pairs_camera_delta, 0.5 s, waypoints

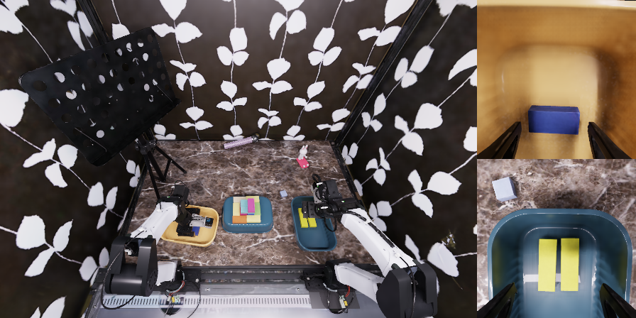R 327 229 852, -4 30 95, 100 2 4, 85. L -194 302 861, 23 59 77, -12 81 -58, 74. Camera 899, 2 -62 -78

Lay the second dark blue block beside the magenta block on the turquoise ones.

R: position x=+0 y=+0 z=+0 grip=+1 | L: position x=-1 y=+7 z=+15 rotation rx=-2.3 ry=-2.1 rz=+1.6 grip=+1
